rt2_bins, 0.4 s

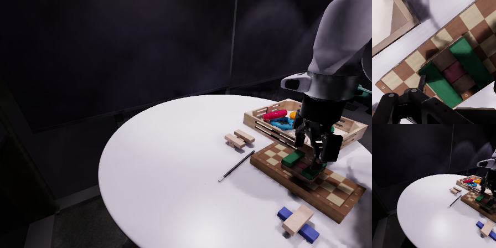R 438 133 74, -4 0 -100, -83 55 3, 88. Camera 257 557 387, 78 -38 -49, -46 -89 -4

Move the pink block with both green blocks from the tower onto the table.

0 128 128 123 128 129 180 0
